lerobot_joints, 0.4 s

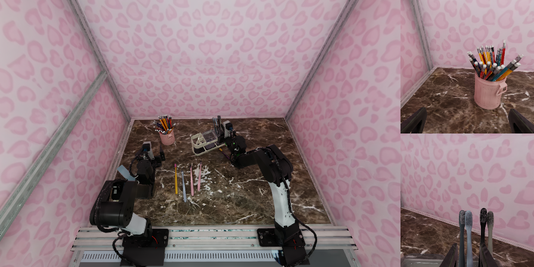R joints 23 129 65 71 -2 -2, 537 -59 159, 89 43 12, 43 -90 3, 25. L joints -2 88 17 67 -9 1, 390 314 158, 99 12 -6, 12 -99 -2, 92. Camera -112 51 889, 63 0 -77, 0 -100 -1
{"right_j1.pos": 23.4, "right_j2.pos": 128.8, "right_j3.pos": 65.3, "right_j4.pos": 70.8, "right_j5.pos": -1.9, "right_j6.pos": -2.4, "right_grip.pos": 27, "left_j1.pos": -2.0, "left_j2.pos": 87.7, "left_j3.pos": 17.5, "left_j4.pos": 67.0, "left_j5.pos": -8.8, "left_j6.pos": 0.6, "left_grip.pos": 100}

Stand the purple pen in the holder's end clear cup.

{"right_j1.pos": 22.1, "right_j2.pos": 106.7, "right_j3.pos": 51.5, "right_j4.pos": 48.9, "right_j5.pos": -3.4, "right_j6.pos": -4.6, "right_grip.pos": 27, "left_j1.pos": -2.0, "left_j2.pos": 87.7, "left_j3.pos": 17.5, "left_j4.pos": 67.0, "left_j5.pos": -8.8, "left_j6.pos": 0.6, "left_grip.pos": 100}
